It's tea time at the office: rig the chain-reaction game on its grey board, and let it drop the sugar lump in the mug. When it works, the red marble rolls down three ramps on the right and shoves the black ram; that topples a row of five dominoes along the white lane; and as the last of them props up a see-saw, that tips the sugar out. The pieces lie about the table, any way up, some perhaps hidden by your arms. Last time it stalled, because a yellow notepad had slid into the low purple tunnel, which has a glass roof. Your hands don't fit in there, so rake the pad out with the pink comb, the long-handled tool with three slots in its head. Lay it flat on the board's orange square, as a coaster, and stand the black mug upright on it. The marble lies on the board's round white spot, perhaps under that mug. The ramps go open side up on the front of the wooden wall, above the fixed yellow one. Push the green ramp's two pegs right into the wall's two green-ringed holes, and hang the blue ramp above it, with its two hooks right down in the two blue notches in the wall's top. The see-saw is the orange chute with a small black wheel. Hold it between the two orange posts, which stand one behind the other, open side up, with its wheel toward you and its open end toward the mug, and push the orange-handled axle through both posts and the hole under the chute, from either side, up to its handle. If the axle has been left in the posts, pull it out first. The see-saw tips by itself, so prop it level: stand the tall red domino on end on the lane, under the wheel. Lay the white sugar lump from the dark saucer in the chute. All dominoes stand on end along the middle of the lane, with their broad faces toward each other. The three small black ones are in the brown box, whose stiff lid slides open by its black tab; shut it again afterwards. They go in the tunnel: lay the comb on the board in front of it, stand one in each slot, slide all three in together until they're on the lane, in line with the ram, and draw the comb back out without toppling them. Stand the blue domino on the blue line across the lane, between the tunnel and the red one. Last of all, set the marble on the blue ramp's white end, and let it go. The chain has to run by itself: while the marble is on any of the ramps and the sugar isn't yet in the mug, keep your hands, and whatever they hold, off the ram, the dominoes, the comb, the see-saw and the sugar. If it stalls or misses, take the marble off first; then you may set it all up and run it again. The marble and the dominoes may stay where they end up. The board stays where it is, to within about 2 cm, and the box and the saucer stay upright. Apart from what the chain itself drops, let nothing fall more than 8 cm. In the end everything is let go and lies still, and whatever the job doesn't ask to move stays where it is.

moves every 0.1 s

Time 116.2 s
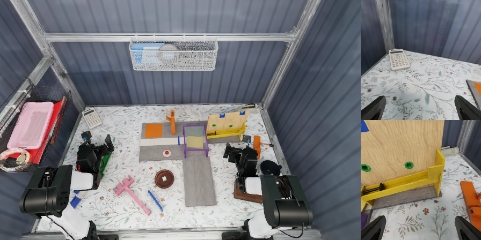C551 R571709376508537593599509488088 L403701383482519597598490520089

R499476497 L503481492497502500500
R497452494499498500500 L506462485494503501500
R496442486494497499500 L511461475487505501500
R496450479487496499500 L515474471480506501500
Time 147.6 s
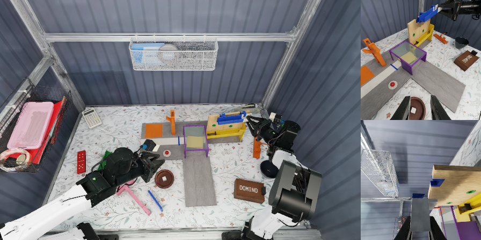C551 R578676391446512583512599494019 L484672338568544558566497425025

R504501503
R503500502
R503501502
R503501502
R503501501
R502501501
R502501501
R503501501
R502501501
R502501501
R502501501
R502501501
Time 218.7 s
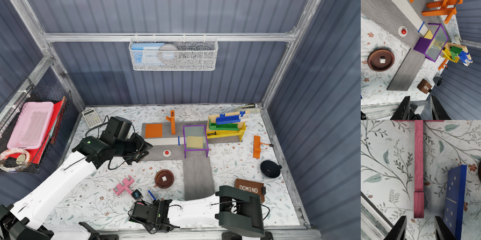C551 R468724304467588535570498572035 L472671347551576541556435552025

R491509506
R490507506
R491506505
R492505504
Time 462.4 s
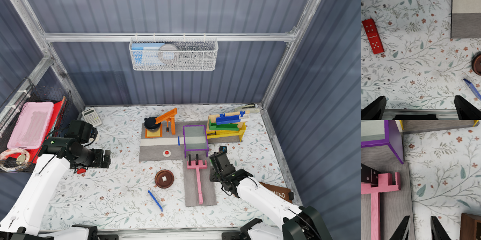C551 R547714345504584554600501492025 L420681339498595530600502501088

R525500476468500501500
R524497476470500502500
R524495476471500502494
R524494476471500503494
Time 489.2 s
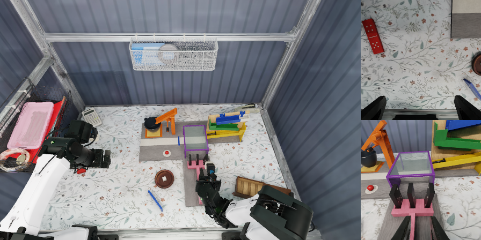C551 R529708344496529596600506503025 L420681339498595530600502501088

R512507453479504488500
R513516449476503486505
R514514446476503487505
R516513448477504488500
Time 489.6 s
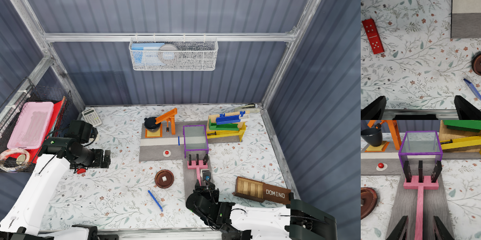C551 R524710330493548587600502507031 L420681339498595530600502501088

R517512451480505489500
R517510457484505492500
R514508464487505494500
R512504472490505497500
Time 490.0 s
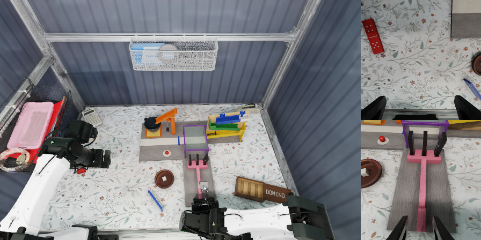C551 R524713317495562578600498508031 L420681339498595530600502501088

R509500478492505498500
R508498485494505498500
R507501491495504498500
R506503496496504499500
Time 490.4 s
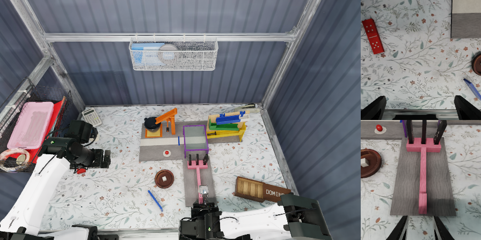C551 R523715312497567574600499505031 L420681339498595530600502501088

R505505498496503499500
R504505499497502499500
R503506500497501499500
R502507500497501499500
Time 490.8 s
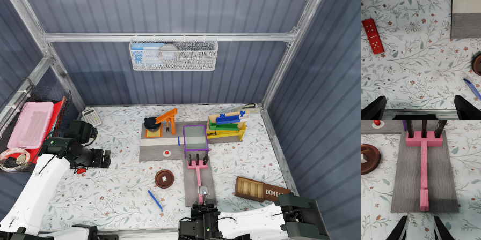C551 R523717311497569572600501504031 L420681339498595530600502501088

R503506501497501499500
R505504501
R506501501
R507500501500500497500
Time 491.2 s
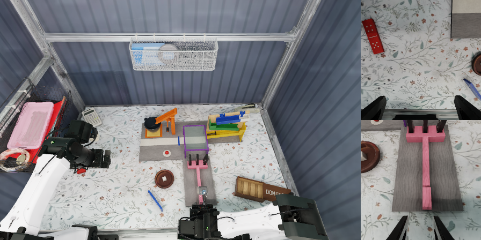C551 R522718310496571570600502503031 L420681339498595530600502501088

R507499502501501497500
R507499502501501497500
R507499502501501497500
R507498502501501497500
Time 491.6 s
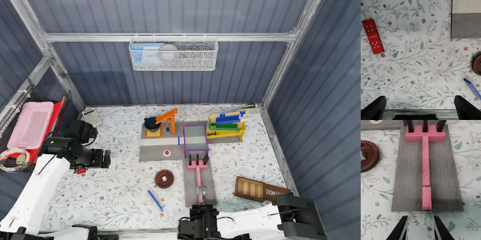C551 R522719310497571570600502503031 L420681339498595530600502501088

R507498502501501497500
R507498503501501497500
R507497503501501497500
R507497503
R507497502
R507497502
R507497502
R507497502
R507497502
R507497502
R506497502
R506497502
R506497502
R506497502
R506497502
R505497502
R504497502
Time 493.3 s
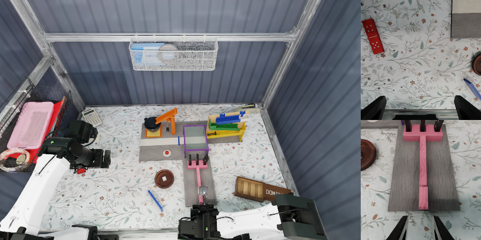C551 R523719310499571570600499503031 L420681339498595530600502501088

R502497502
R500497502
R500498501
R499498501
R495504508500499503500
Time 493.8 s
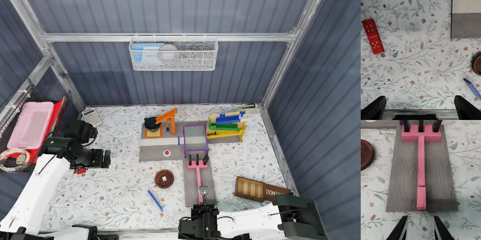C551 R524719311499571570600499502031 L420681339498595530600502501088

R492510513499498504500
R491511513499497504500
R488511511499496504500
R486509510500495504500
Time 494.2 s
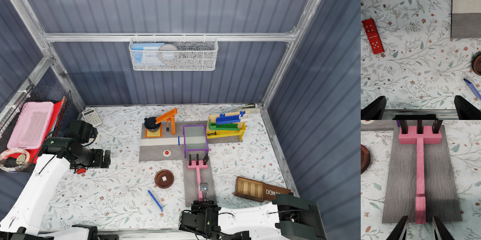C551 R524721315499571570600501501031 L420681339498595530600502501088

R488510510500496503500
R493510507500497501500
R495509505
R498509503499498500500
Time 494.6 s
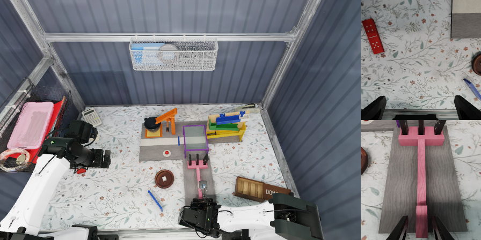C551 R524723318498570571600500502031 L420681339498595530600502501088

R500509503499499499500
R501509503
R500508502
R499506500
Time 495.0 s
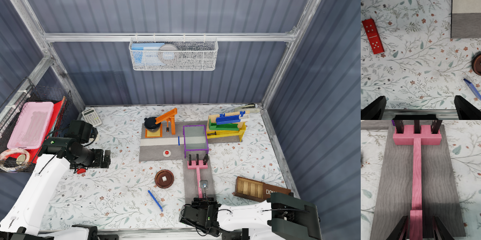C551 R525725319500571571600498501031 L420681339498595530600502501088

R496504499
R496504499
R496504499
R496504499
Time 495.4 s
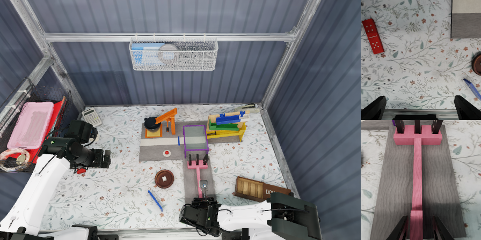C551 R525725319500570571600498502031 L420681339498595530600502501088

R497504499
R497504499
R497504499
R497504499
R497504498
R497503499
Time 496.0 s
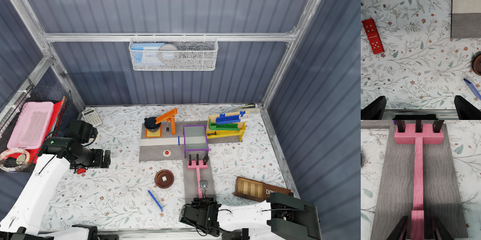C551 R525725319499571571600499502031 L420681339498595530600502501088

R498502499
R498502499
R499501499
R499502499
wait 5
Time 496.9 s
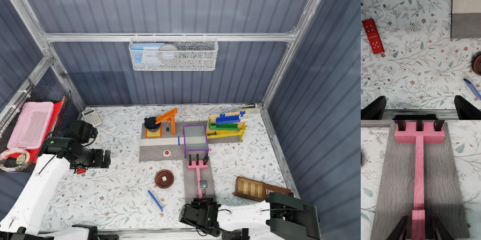C551 R525726319499571570600499503031 L420681339498595530600502501088

hold
hold
hold
R500500500500500499495
R500500500500500499495
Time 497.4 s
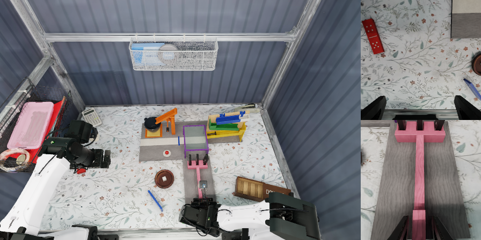C551 R525726319499571570600499503028 L420681339498595530600502501088

R500499500500500499495
R500498501500500500495
R500498501500501500495
R499498501500500500495
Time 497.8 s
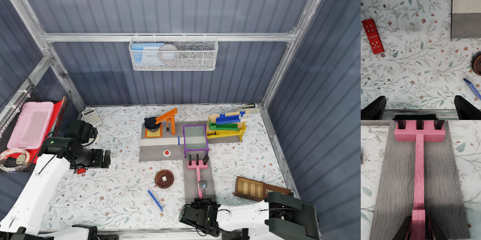C551 R525726319499571570600499503021 L420681339498595530600502501088

R499498500500500500495
R499498500500500500495
R499498500500500500495
R499498500500500500495
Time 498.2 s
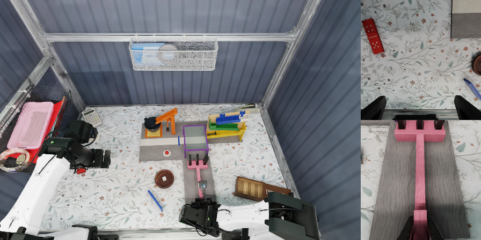C551 R525726319499571570600499503014 L420681339498595530600502501088

R499498501500500500495
R499498501500500501495
R498498501500500501495
R497498503500499501508
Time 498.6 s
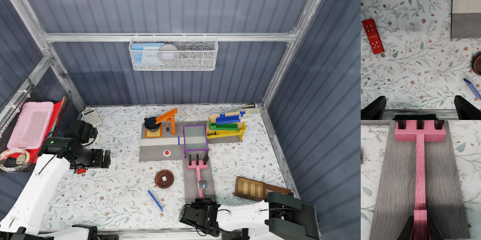C551 R525726319499571570600498503014 L420681339498595530600502501088

R495497506501498501500
R495497507501497501500
R497498508
R499498509502499502500
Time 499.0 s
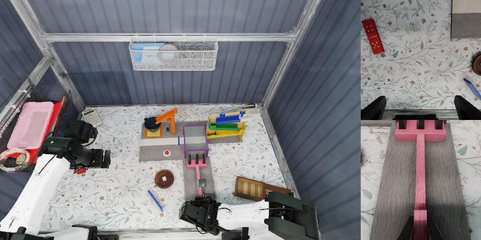C551 R524726321498571570600498505014 L420681339498595530600502501088

R501498508
R501498506
R501498504
R500498503
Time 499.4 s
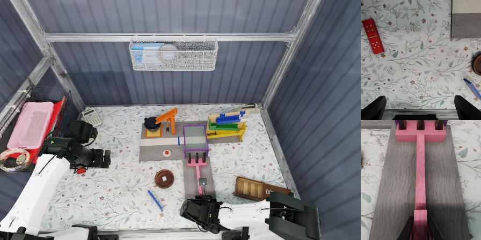C551 R524726322497571570600499505014 L420681339498595530600502501088

R500498502
R500498502
R500498502
R500498502
R500498502
R500498502
R500498502
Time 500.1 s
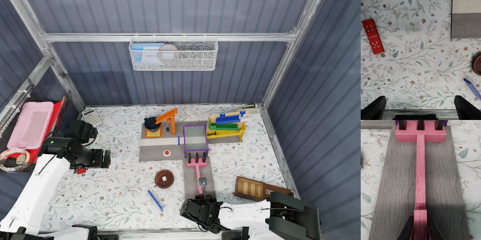C551 R525726322497571570600499505014 L420681339498595530600502501088

R500498502
R500498501
R499498501
R499498501
R499498501
R499498501
R499498501
R499498501
R499498501
R498499505
R497500509
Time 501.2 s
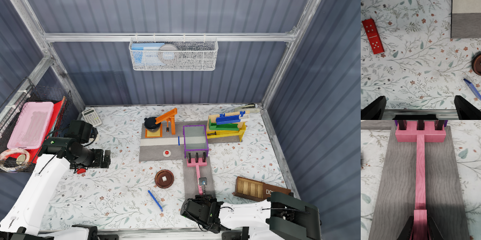C551 R525726323497571571600499505014 L420681339498595530600502501088

R496500512502500501500
R496501512
R495501510
R496502507
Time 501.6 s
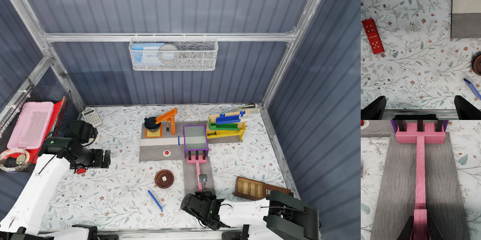C551 R524726326497569572600500504014 L420681339498595530600502501088

R497502506
R498503507
R499503508499500499500
R499503506
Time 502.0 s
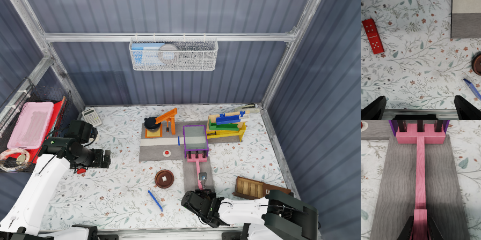C551 R525726328498569572600500503014 L420681339498595530600502501088

R498503503
R497502502
R497502501
R497502501
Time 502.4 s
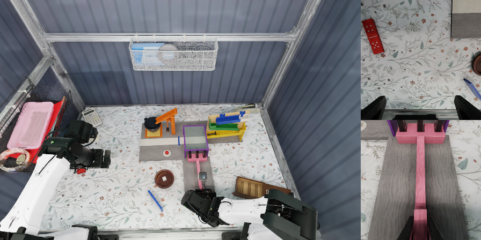C551 R525726329498569572600499503014 L420681339498595530600502501088

R497502501
R497501501
R497501501
R497502501
R497502500
R496501500
R496501500
R497501501
R497501501
R497502500
R496501500
R497502500
R497502500
R497502500
R497502500
R497501500
R497501500
R497501500
R497501500
R497501500
R497501500
R497501500
R497501500
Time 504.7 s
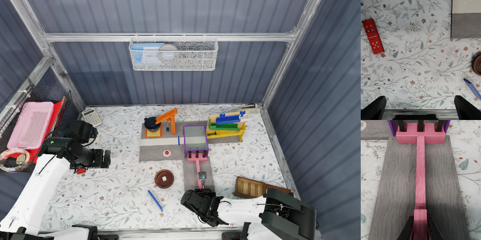C551 R524726329498569572600499503014 L420681339498595530600502501088

R498501500
hold
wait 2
R501505500498497499500
R502510501497495498500
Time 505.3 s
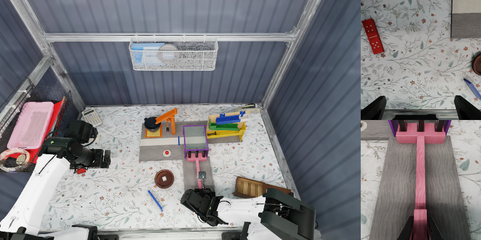C551 R524726330498569572600499504014 L420681339498595530600502501088

R496506507499494500500
R491501512500494501500
R492501515500494501500
R493501518499495500500
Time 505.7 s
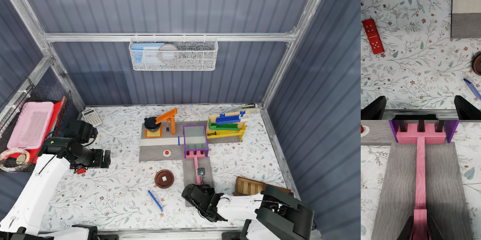C551 R523727334496569572600500506014 L420681339498595530600502501088

R493501521499496500500
R492501523499496500500
R492501524500496501500
R493501525500496500500
